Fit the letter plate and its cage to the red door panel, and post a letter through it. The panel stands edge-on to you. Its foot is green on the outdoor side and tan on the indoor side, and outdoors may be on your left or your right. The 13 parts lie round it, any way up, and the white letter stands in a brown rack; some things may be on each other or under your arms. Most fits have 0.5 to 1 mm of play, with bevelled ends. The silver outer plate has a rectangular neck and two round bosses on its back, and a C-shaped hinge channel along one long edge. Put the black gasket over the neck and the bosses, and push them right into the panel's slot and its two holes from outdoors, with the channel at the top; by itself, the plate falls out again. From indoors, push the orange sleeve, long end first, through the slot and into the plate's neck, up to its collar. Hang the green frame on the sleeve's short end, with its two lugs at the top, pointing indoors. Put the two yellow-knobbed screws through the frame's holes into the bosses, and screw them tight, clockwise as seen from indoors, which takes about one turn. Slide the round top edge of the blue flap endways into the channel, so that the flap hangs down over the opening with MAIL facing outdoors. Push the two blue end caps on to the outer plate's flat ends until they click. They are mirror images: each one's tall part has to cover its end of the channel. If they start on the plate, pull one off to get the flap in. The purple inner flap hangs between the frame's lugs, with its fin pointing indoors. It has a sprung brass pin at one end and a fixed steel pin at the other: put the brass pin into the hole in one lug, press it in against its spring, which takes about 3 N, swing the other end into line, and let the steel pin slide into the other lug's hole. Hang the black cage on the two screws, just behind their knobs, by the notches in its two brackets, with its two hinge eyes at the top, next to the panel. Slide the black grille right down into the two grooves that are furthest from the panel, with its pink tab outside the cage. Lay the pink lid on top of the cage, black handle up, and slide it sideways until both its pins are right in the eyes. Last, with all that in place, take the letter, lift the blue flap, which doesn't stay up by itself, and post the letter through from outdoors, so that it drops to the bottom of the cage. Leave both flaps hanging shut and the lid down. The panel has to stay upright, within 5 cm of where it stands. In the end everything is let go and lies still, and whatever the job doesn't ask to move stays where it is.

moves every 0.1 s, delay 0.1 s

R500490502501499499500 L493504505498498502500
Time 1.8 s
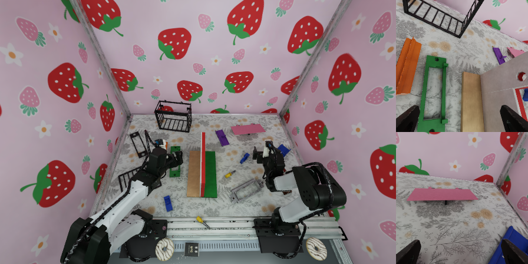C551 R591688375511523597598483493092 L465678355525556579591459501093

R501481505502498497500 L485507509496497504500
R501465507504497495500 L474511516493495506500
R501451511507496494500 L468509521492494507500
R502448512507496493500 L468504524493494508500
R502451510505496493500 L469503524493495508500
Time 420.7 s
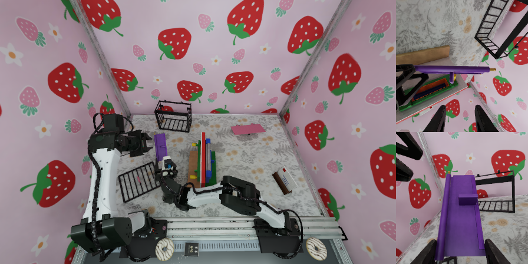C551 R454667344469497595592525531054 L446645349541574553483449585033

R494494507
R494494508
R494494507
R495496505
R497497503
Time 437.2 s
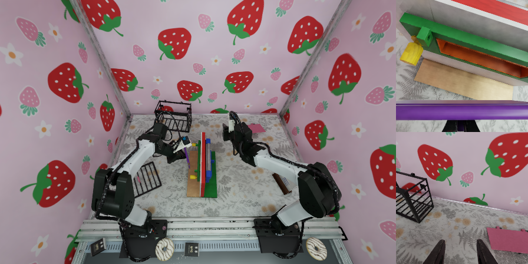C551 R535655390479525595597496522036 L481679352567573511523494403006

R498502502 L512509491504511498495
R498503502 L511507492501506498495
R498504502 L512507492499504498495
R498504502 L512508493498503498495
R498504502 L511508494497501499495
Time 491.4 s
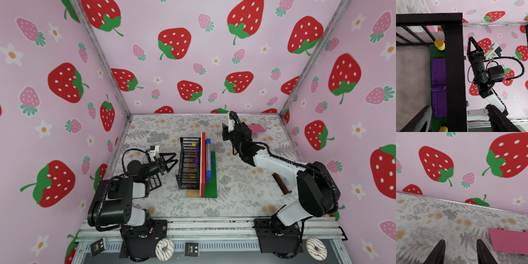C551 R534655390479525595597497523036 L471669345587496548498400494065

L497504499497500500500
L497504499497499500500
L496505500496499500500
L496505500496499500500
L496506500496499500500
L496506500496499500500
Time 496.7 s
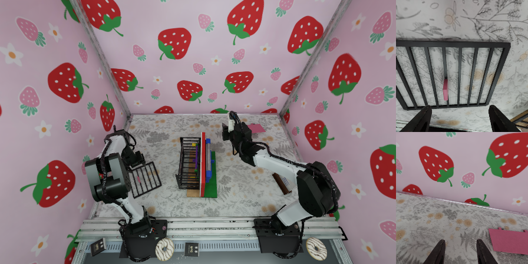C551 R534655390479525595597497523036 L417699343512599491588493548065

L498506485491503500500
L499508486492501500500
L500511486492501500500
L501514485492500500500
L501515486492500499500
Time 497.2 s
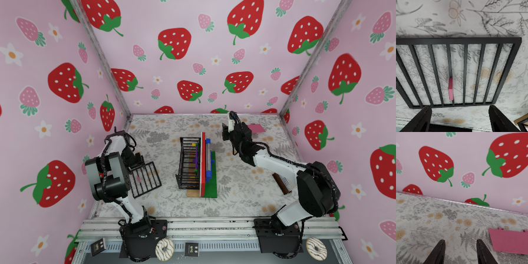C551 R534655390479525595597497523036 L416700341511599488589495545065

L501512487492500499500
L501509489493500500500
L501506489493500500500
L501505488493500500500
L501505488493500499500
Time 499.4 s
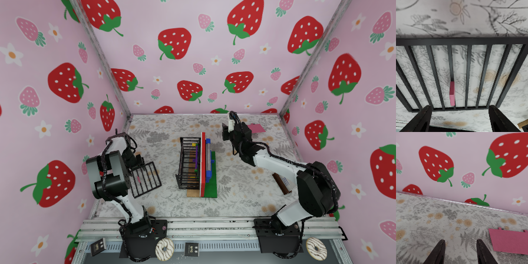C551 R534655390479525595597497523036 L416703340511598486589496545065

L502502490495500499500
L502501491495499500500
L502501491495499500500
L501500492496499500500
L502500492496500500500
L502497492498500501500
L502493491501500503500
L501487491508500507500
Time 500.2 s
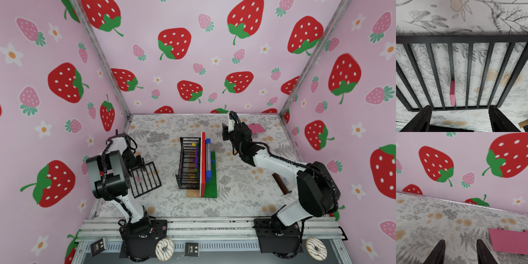C551 R534655390479525595597497523036 L416704339511598485589497545065

L501480493515500511500
L500478496520500514500
L499481498522500515500
L498488499523499515500
L497493500523499515500
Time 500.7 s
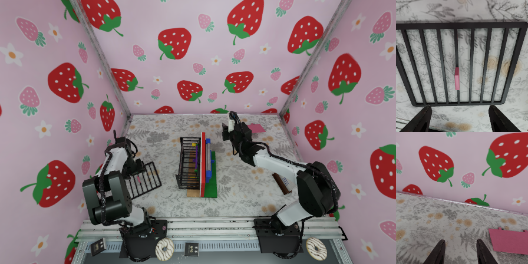C551 R534655390479525595597497523036 L417698333499600503590500543065

L496496503525498514465
L496498506526498514465
L495502508528497514481
L495503509529497513500
L494504512528496512500
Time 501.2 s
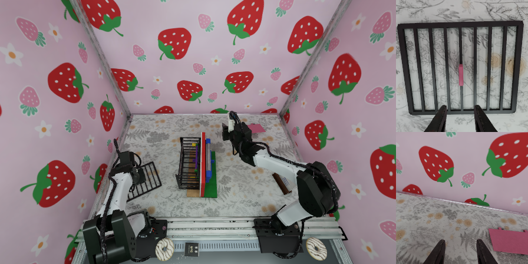C551 R534655390479525595597497523036 L419701328484594529590502543031

L493501515525496510500
L493498517523496509500
L493494517518497507500
L493492519515497505500
L493492520512498504500
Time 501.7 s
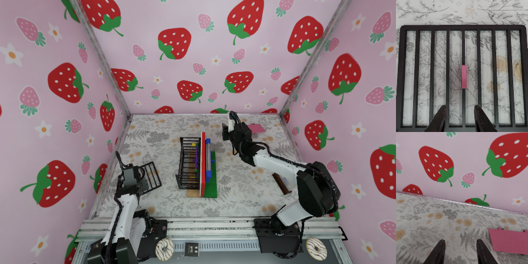C551 R534655390479525595597497523036 L419706326475585547589501545031

L493494519510498503500
L494497517509498502500
L494496516508498502500
L495493515508499502500
L496491514508499502500
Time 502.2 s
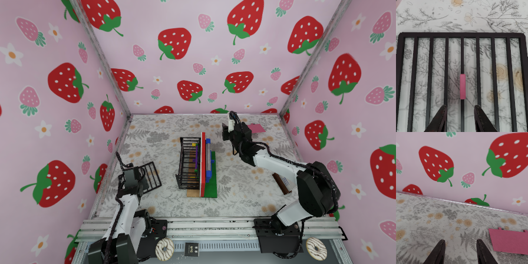C551 R534655390479525595597497523036 L418708329474583550589501545031

L496490512507499502500
L496491511507499502500
L497491511507499502500
L497491510506499502500
L497491510506499502500
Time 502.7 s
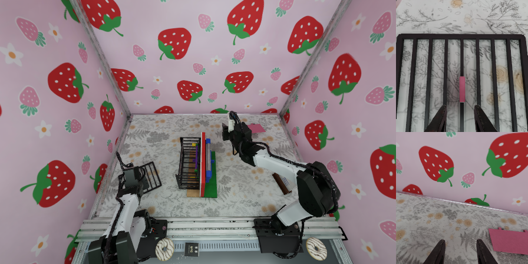C551 R534655390479525595597497523035 L418709329474582550589501545031

L497491510506499502500
L497490510506499502500
L497490510506499502500
L497491510506498502500
L497491510506499502500
L496491510506499502500
L496491510506498502500
L497491510506499501500
L497491510506499501500
L497491510506499502500
L497491510506499501500
L497491510506499501500
L497491510506499501500
L497491510506499501500
L497491510506499501500
L497491509505499501500
L498493507504499501500
L499495505503499501500
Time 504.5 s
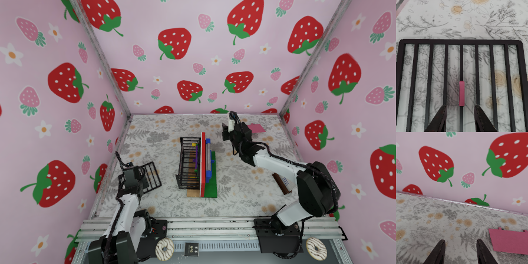C551 R534655390479525595597497523035 L417708331473581553589500546031

L499495504
L499496503
L499496502
L499496503
L499499505
L498501507
L497504508
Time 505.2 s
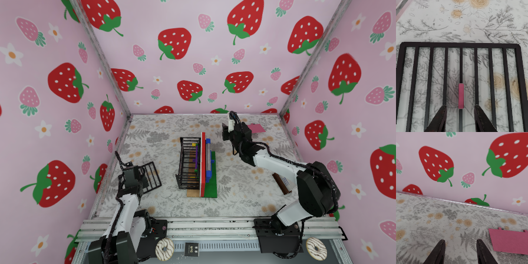C551 R534655390479525595597497523035 L417707332473579554589499546031

L496506509
L496507509
L495507509
L495506510503500501500
L495506510
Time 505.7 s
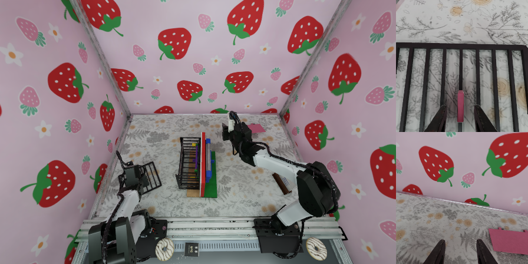C551 R534655390479525595597497523035 L416711334472580553588500547031

L497503508
L498502508
L499502509
L499504507
L499506506
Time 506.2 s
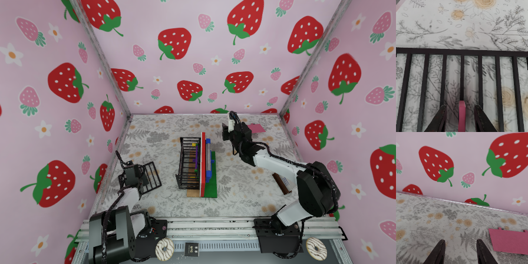C551 R534655390479525595597497523035 L414713336472580553588499548031

L498505507
L498505506
L499503505
L500500504
L501499503
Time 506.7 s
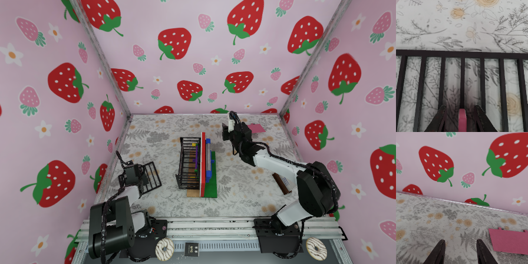C551 R534655390479525595597497523035 L413715338472579554588499548031

hold
hold
hold
hold
hold
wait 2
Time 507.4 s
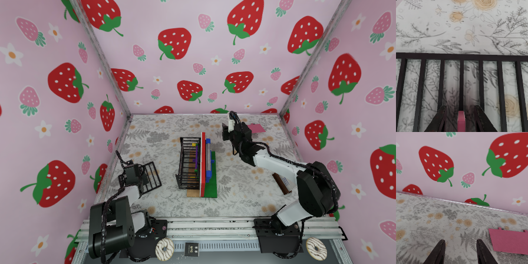C551 R534655390479525595597497523035 L413714338472579555588499547031

hold
R502504501500500497500 L501501499500500500470
R504507502501500493500 L500501499500500500470
R508515504501500486500 L500494499500500500488
R510523505502501480500 L500486499500500500495
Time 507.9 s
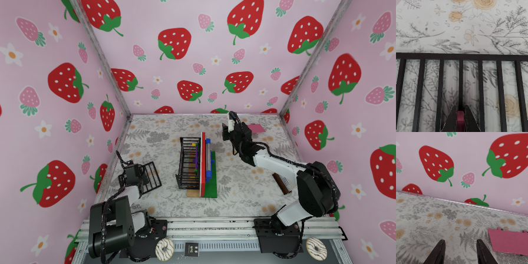C551 R534655390479525595597495523035 L414715338472579555588499547007

R514530507502501475500 L503474502500500498494
R518533509502503472500 L504464506500500496494
R521529509503503471500 L510459515499498489494
R521526509503503471500 L517461518498497482494
R517517507503502478500 L517476511496497484494
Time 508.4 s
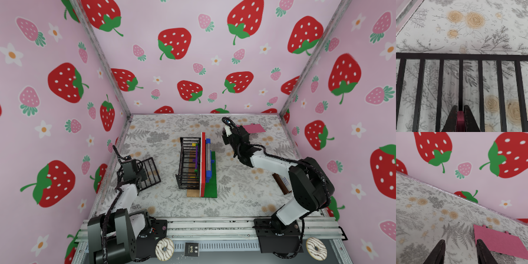C551 R538666392485528595591467524035 L414704342475579556588495546007

R516517507502502479505 L522480508495496481494
R517519507502502477505 L526479508493495478494
R515518506502503481500 L521479508495496481494
R517523505500503479500 L523472512496495480494
R518523506500503477500 L526472509495494478494
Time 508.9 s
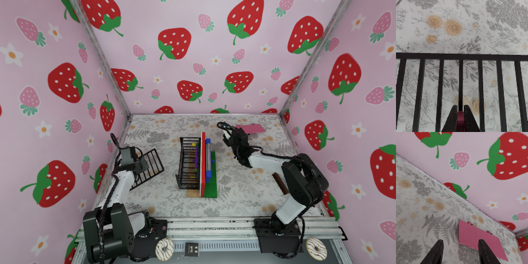C551 R542672394493529595580445523040 L421695348490584553584479549007

R516517505501502481500 L523476506495495481494
R517520506500502479500 L525472507495494480494
R518522505499502477500 L528470505493493478494
R516518505499502481500 L524475504493495482494
R517521505499503479500 L526471504493494480494
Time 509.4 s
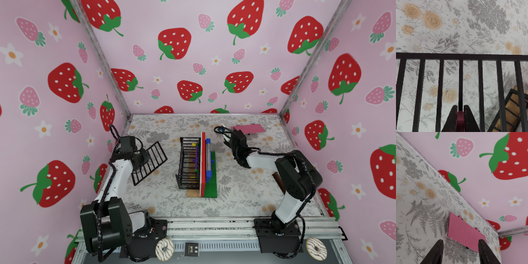C551 R546679396500530595564427523040 L429685353506587550575463554007

R519523505498502477500 L529471500491493478494
R516519504499502481500 L524476499492494482494
R518522504497502479500 L527472500491494480494
R519522504498502477500 L529470498489493478494
R521526506497502473500 L534464499487492475494
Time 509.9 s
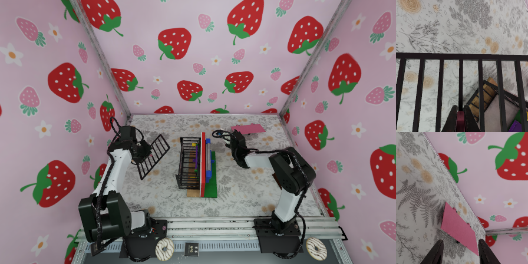C551 R550685398506531595546415525040 L436676356521587545563453561007

R522530506495502471500 L536461498486492474494
R522529506495502471500 L537462493484492474494
R522526506495502471500 L537464491482491474494
R521524507495502472500 L537466488480491474494
R521522509495502472500 L536466486479491474494
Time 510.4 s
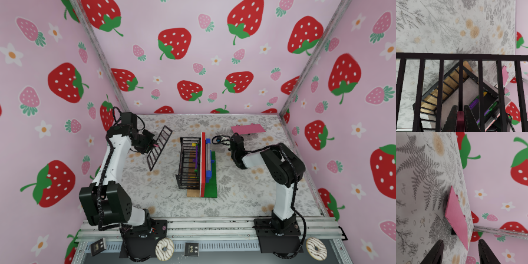C551 R556697400516533593516406531040 L447663360540583538544446572007

R519516517497502479500 L535467485477491475494
R517510524499502486500 L535468483476492475494
R513504520501502492500 L535469482475492476494
R508501512501501496500 L534471480474492476494
R503501504 L532472478473492477494
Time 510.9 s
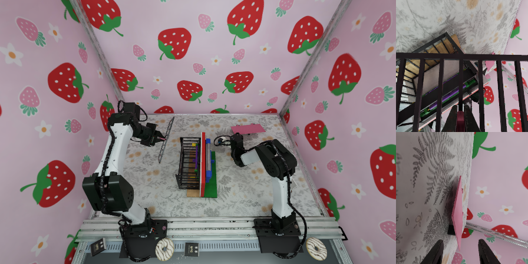C551 R561703405524532592497406534040 L458652361558577527524452585007

R502502502 L530474477472492478494
R502502502 L528477475471492480494
R502502502 L527480473470492481494
R502502502 L521484476476494485494
R502502502 L517488476477495487494
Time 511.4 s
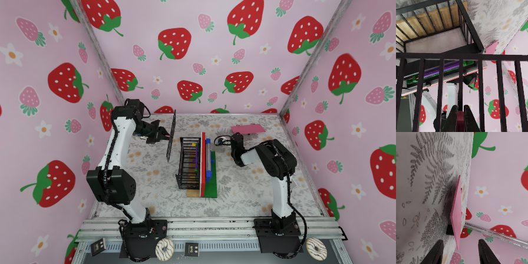C551 R561703406524532592496406534040 L466647357570570514509471595007

R502502502 L514491477479496489494
R501503502 L514493477479496490494
R501502501 L512493478481497491494
L511496479483498492494
L509499479483498493494
